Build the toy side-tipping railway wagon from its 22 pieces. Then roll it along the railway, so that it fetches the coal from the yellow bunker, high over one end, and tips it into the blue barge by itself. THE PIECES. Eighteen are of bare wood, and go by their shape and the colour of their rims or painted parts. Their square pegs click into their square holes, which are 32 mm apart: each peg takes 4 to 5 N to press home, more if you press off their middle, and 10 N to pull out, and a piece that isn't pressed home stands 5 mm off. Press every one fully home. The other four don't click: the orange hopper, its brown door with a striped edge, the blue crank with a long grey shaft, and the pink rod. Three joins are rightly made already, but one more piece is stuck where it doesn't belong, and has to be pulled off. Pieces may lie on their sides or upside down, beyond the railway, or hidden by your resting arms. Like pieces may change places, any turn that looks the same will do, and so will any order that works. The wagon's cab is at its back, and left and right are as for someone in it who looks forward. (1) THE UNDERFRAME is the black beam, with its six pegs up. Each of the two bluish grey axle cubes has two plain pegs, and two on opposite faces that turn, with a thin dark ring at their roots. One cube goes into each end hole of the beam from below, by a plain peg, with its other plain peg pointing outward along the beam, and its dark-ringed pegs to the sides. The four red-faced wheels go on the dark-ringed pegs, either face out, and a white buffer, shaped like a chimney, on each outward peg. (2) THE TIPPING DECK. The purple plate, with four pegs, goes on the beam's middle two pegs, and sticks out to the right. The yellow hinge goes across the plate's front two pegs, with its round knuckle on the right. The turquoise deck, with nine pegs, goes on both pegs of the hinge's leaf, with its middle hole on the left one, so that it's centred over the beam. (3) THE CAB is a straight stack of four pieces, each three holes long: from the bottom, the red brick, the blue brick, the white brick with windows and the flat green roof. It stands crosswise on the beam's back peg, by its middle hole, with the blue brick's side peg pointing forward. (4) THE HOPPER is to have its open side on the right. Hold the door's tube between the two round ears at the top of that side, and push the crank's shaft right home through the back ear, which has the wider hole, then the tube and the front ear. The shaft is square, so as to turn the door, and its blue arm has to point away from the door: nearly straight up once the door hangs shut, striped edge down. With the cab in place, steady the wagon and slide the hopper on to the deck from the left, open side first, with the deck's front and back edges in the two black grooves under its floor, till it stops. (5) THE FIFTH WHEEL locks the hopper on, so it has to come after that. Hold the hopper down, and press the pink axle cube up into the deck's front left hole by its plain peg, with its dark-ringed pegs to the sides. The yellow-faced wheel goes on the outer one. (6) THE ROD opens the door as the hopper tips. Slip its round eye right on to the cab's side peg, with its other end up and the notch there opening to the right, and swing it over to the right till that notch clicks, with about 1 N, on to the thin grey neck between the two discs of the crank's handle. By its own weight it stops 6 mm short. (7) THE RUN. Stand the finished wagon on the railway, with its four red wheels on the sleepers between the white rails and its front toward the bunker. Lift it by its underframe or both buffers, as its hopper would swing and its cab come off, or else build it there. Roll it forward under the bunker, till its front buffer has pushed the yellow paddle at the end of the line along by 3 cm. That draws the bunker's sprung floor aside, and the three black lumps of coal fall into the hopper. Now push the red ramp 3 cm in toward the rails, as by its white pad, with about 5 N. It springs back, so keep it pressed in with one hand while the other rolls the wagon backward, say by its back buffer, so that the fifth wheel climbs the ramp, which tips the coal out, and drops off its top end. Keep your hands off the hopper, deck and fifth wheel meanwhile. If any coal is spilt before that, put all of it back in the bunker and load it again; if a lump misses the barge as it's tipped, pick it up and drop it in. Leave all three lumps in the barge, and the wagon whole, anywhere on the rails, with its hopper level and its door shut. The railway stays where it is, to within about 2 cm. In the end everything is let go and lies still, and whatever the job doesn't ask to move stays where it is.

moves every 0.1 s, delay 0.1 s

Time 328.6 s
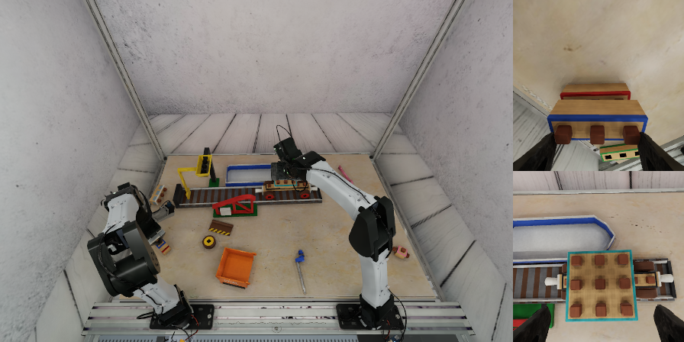C548 R530672398496579561600501504092 L402699342499600500576501435077

L500500498
L500500498
L500500498
L500500498
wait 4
L498500501500498500490
L496500503501496500490
L497500503501496500490
L497500503
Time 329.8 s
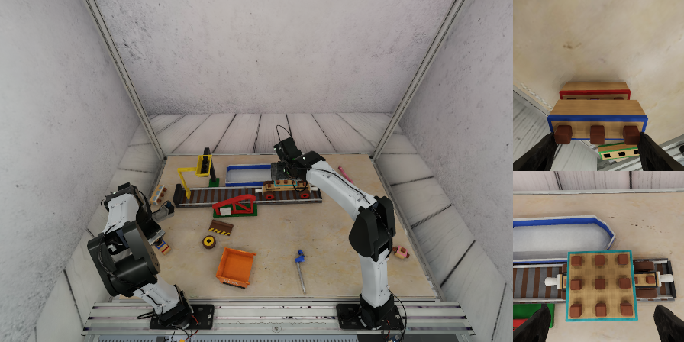C548 R530672398496579561600501504092 L401699342498600500577501436077

L497500503
L497500503
L497500503
L497500503
L497500502
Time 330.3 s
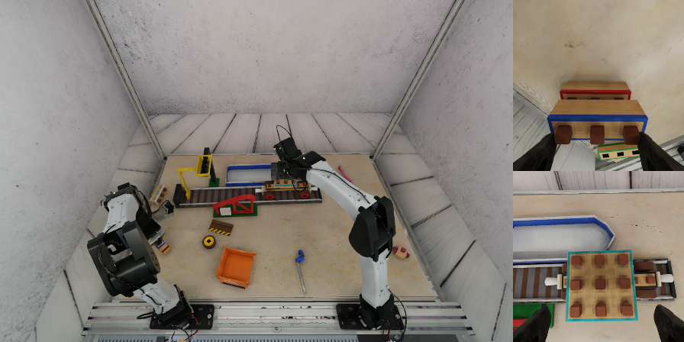C548 R530672398496579561600501504092 L401699342498600500578501438077

L498500502
L499500502
L500500502
L500500502
L500500502
L500500502
L500500502
L500500502
L500500502
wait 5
L502500502
L504501503500502499490
L504503503
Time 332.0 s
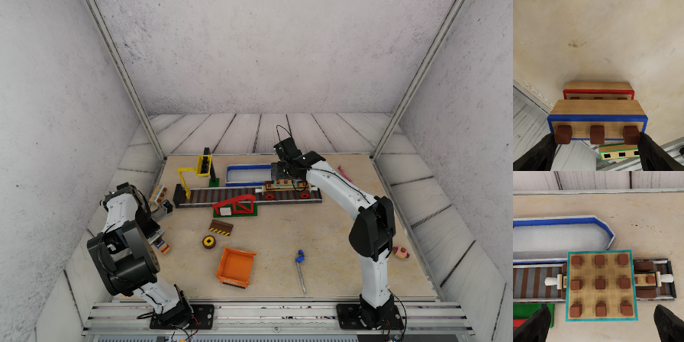C548 R530672398496579561600501504092 L400699342498600500579502438077

L503506502
L503505501
L503504500
L504504499
L504504499
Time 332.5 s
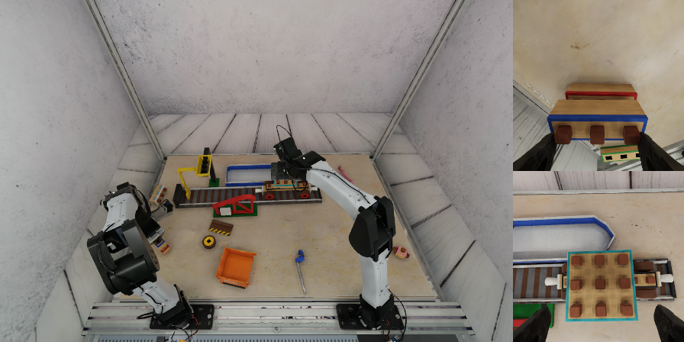C548 R530672398496579561600501504092 L400699343498600501578502438077

L504504498
L504504498
L504504498
L504504498
L504504498
L504504498
L504504498
L504504498
L504504498
L504504497
L504504497
L502500498
L500497498500500499490
L501497499
L503497500
L502497500
L502497500
L501497499
L500497499
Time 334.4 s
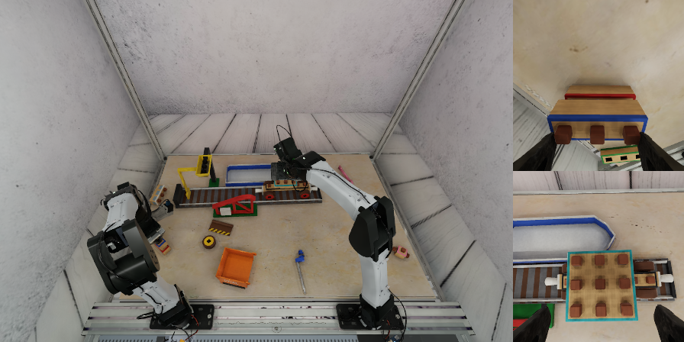C548 R530672398496579561600501504092 L401699343499600501578501437077

L500497499
L500497499
L500497499
L500497499
L500497499
L500497499
L500497499
L500497499
L500497499
L500497499
L500498499
L499498500
L499498501
L499498501
L498498501
L498498501
L498498501
L498497501
L499498501
L499498501
L499498501
L498498501
L498498501
L498499500
L497500499500500501490
L497502499
L497505499
L497505499
L497505499
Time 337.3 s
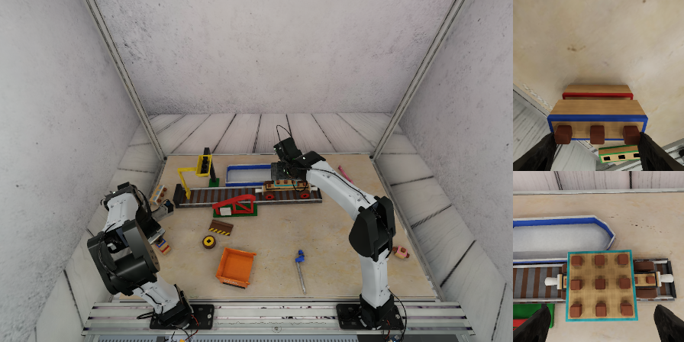C548 R530672398496579561600501504092 L401699343499600500578501438077

L497504499
L496503500
L497503500
L497503500
L497503500
L497503500
L498503500
L498503500
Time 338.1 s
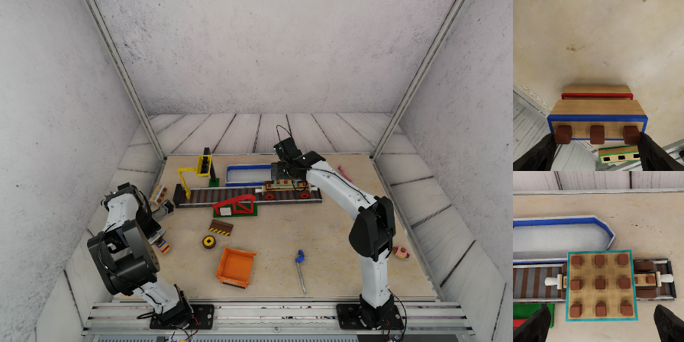C548 R530672398496579561600501504092 L401700343499600501578501438077

L499502500
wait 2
L500501497498500499490
L501502494497500499490
L501502493496500499490
L502503490495500498490
L503504488494500498490
L502504489494500498490
L502504490495500498490
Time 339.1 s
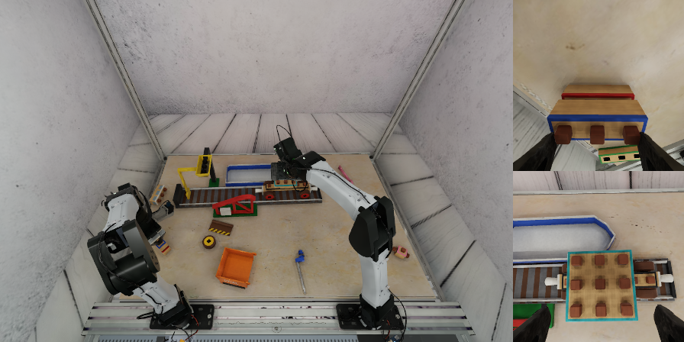C548 R530672398496579561600501504092 L401700342499600500578501438077

L502504491495500498490
L502504492496500498490
L502504492496500498490
L502504492496500498490
L501503493496500498490
L501503493496500498490
L501503493496500499490
L501503494497500499490
L501503495497500499490
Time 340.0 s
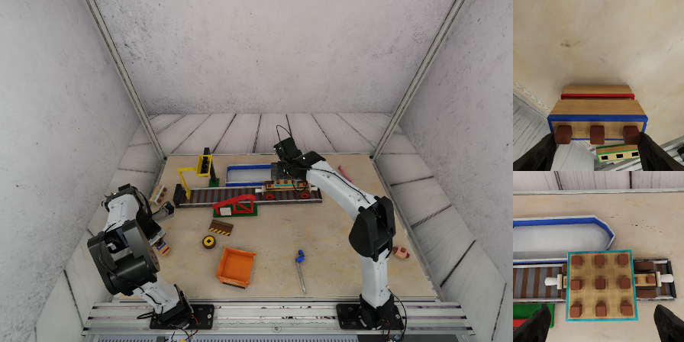C548 R530672398496579561600501504092 L402700341499600498578499438077

L501503495497500499490
L501502496497500499490
L501502496497500499490
L500502496497500499490
L501502496497500499490
L500502496
L500502496
L501502496
L501502496
L501502496
L500502496
L501502496
L500502497
L500502497
L500502497
L500501498
L500501498
L500502498500500500490
L500502498502500500490
L501507496501500499490
L503510494499500498490
L504514492497500497490
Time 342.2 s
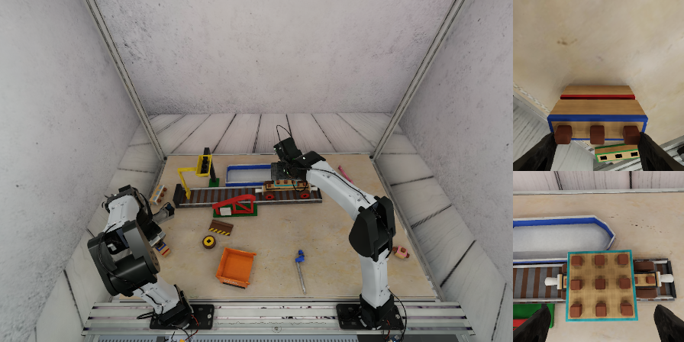C548 R530672398496579561600501504092 L402701340499600498578500438077

L505518490495500496490
L506521489494500495490
L507523487493500495490
L509524487493500494490
L510526487493500493490
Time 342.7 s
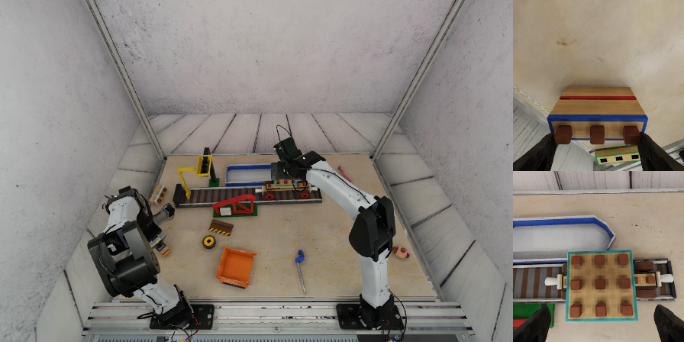C548 R530672398496579561600501504092 L402702340499600499578500437077

L500500500500500500490
L500500500
L500500500
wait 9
L500499500
L499498501
hold
L499498501
L499498501
hold
hold
hold
hold
L499499502
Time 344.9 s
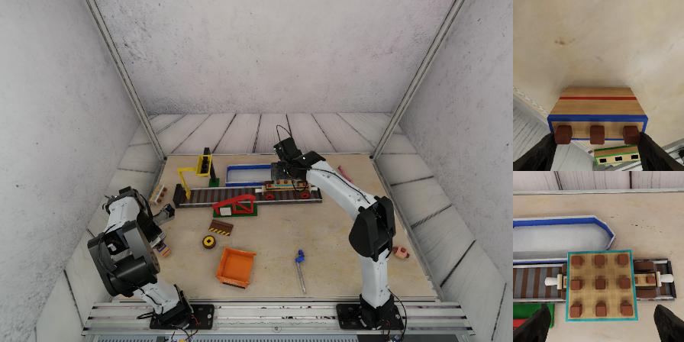C548 R530672398496579561600501504092 L402702340499600498578499437077

L499499502
L499499502
L499499502
L499499502
L499499502
L499499502
L499499502
L499499502
L499499502
L499499502
L499499502
hold
R506495499500501500500 L499496501502500501490
R513490497500502500500 L500494501
R529476491500505500500 L500485501
R543463485500507500500 L500477501
R560450477500510501500 L505464501503501501490
R569445470500512500500 L511457500503501501490
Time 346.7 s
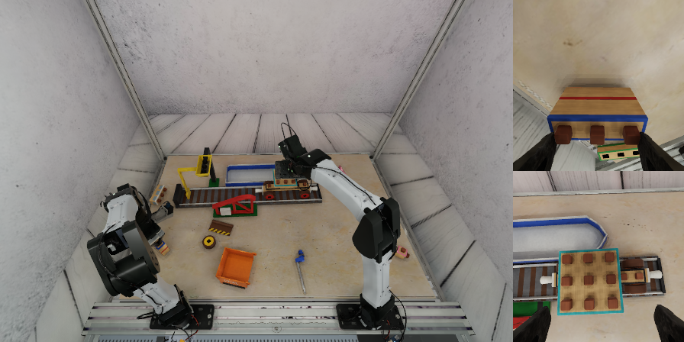C548 R536667397499580560600501500092 L401698341498600500578501437077

R566452464499512500500 L524446498506502502490
R560463461497511499500 L535439497508502503490
R545479466496509498500 L547439498509503502490
R535490472495507498500 L552443499509502501490
R521499482495505498500 L558460508506502498490
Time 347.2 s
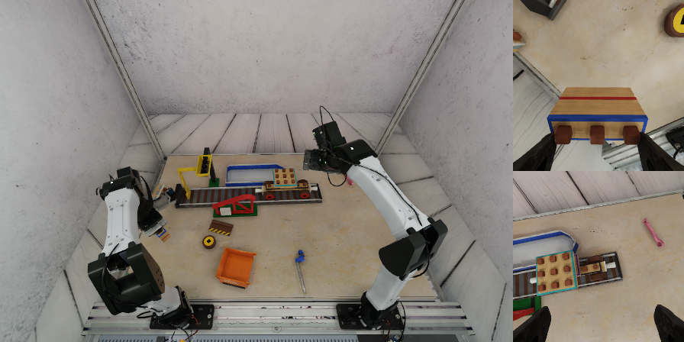C548 R558647386505577563599504488092 L410676344493599513573514434077

R513503489496504498500 L562475516503502495490
R509503493497503498500 L567489524500501494490
R507502495 L570497528498501493490
R507501496 L575503526497500493490
R507500497 L577504522497499494490
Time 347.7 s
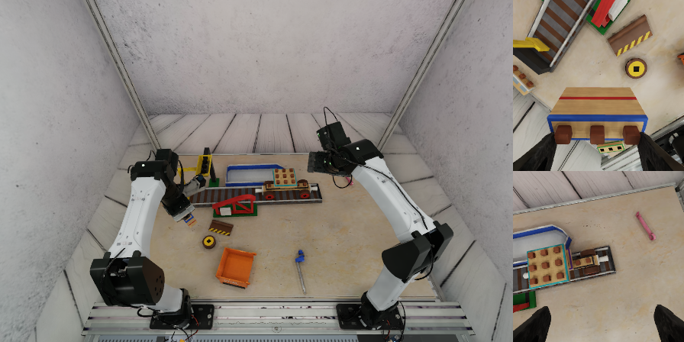C548 R560647383507580560599502486092 L437666353498598518565515426077

R506500497 L579503514497499494490
R506500497 L580503508497499494490
R506500497 L580506500496499495490
R506500497 L580508494496499495490
R506500497 L576517492495498497490
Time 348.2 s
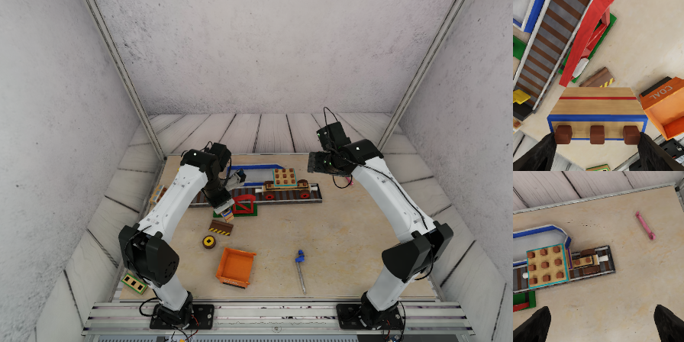C548 R560648383507580560599502486092 L470668358504599514559509420077

R506500497 L572524491494498498490
R506500497 L566538494492497500490
R506500497 L563549498492497502490
R506500498 L556553498493497502490
R505500498 L552553497494498502490
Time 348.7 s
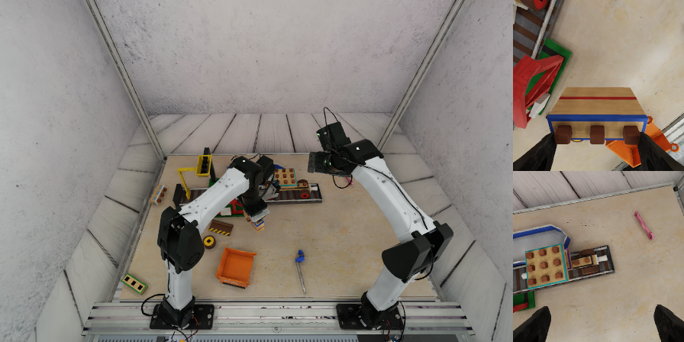C548 R561648383508580560599502485092 L497681354502600504556502417077

R504499498 L539540496497498501490
R503499498 L530528497498498500490
R502499498 L518514499
R502499499 L511505500500497499490
R502499499 L506502500
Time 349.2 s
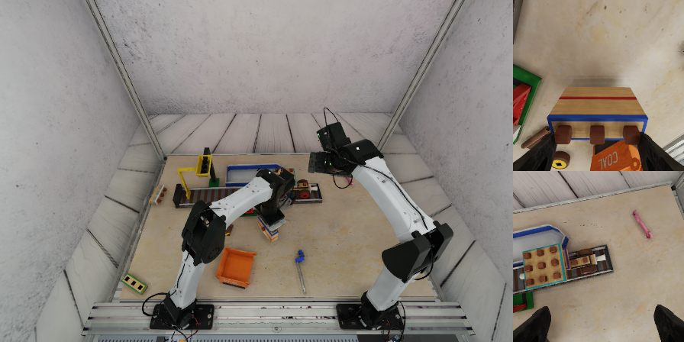C548 R561648383509580559599501484092 L509695353499600499555500417077

R502499499 L505503499
R502499499 L504504498
R502499499 L504505498
R502499499 L504505498
R501498499 L503505497
R501498499 L503505497
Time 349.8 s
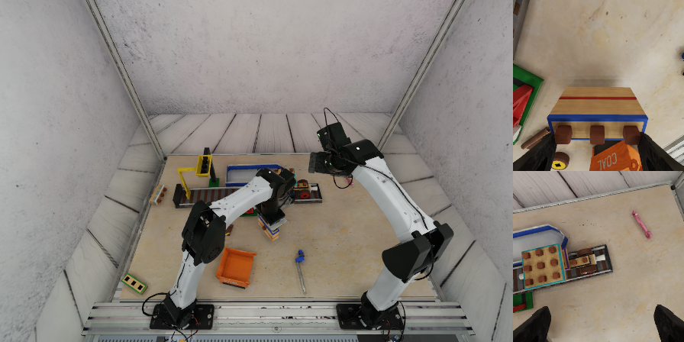C548 R562648383509580559599501484092 L510694354499600500557500418077

L503505497
L503505497
L503505497
L503505497
L502504498
L501503498
